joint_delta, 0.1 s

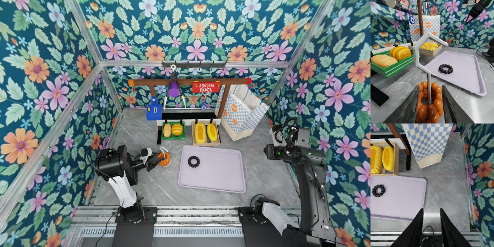R joints -13 55 69 -69 -9 -10, 232 -334 256, 56 1 -83, 0 -100 -1, 33. L joints 16 108 13 86 79 10, 274 212 102, 44 -90 -6, -90 -44 0, 40. Camera -127 72 901, 63 -1 -78, 0 -100 1

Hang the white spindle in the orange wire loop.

R500500500500500500499 L465525530512495482499
